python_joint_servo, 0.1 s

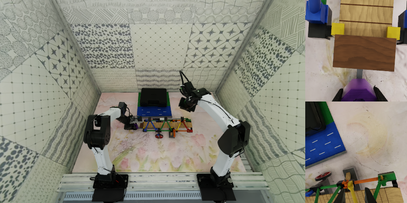R joints 22 105 102 -65 6 43, 403 -161 203, 36 4 -93, -34 -92 -18, 25. L joints -5 112 71 -45 31 83, 350 190 37, 0 -52 -85, -100 -3 1, 38. Camera -99 53 877, 64 0 -77, -1 -100 -1
right.servo_j([0.392, 1.828, 1.787, -1.142, 0.101, 0.753])
right.gripper.move(0.025)
left.servo_j([-0.086, 1.950, 1.244, -0.790, 0.545, 1.444])
left.gripper.move(0.038)

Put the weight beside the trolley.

left.servo_j([-0.068, 1.955, 1.255, -0.808, 0.547, 1.466])
left.gripper.move(0.032)
